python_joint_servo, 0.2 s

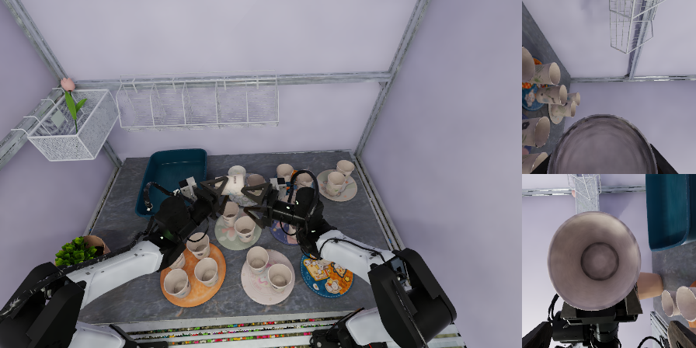R joints 24 84 41 41 -42 89, 333 -33 244, 41 91 -3, -4 -2 -100, 92. L joints -34 88 44 43 7 -89, 383 29 254, 77 -64 -1, 1 -1 100, 59. Camera -63 -49 818, 65 -4 -76, -6 -100 0
right.servo_j([0.420, 1.471, 0.713, 0.719, -0.726, 1.559])
right.gripper.move(0.092)
left.servo_j([-0.586, 1.531, 0.770, 0.758, 0.114, -1.561])
left.gripper.move(0.059)

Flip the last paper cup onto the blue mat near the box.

right.servo_j([0.434, 1.478, 0.730, 0.758, -0.714, 1.570])
left.servo_j([-0.590, 1.522, 0.764, 0.765, 0.116, -1.572])
left.gripper.move(0.048)
